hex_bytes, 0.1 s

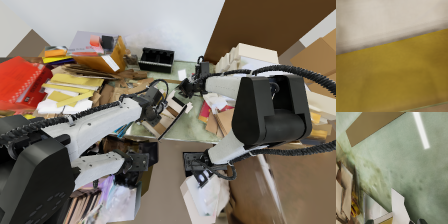R 69 498 353, -60 72 35, 61 69 -38, 38. L -76 530 172, 9 99 11, 73 0 -68, 6. Camera 547, 1 92 38, 100 -1 0

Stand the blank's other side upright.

7F981C83A7FC7F57FC9AC800800800800800800F25
